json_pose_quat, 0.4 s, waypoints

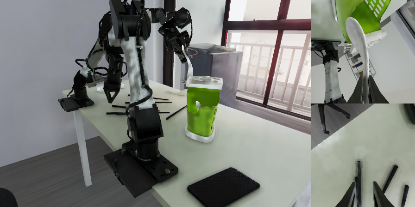R 61 68 68, -16 14 -98, 55 84 3, 28. L 304 -138 267, -21 -82 -54, 76 -48 44, 10. Camera -265 -705 362, 56 75 -36, 80 -60 0
{"right": {"position": [0.061, 0.068, 0.068], "rotation": [0.099, -0.281, -0.953, -0.044], "gripper": 0.028}, "left": {"position": [0.304, -0.138, 0.267], "rotation": [0.386, 0.812, 0.331, -0.287], "gripper": 0.010}}

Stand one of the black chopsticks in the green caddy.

{"right": {"position": [0.059, 0.061, 0.055], "rotation": [0.097, -0.278, -0.955, -0.027], "gripper": 0.027}, "left": {"position": [0.308, -0.144, 0.280], "rotation": [0.419, 0.810, 0.304, -0.276], "gripper": 0.006}}
